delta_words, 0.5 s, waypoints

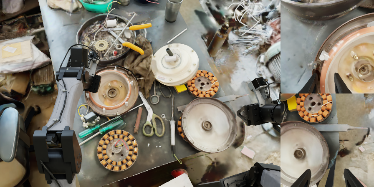R 378 796 268, -26 90 36, 95 18 25, 59. L -197 867 412, 4 94 35, 97 5 -24, 31. Camera 924, 0 92 39, 100 0 0

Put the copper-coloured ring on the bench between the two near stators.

R right 4 up 22 near 3 ccw 1 tipright 1 open 1 L left 1 tipaway 0 close 1
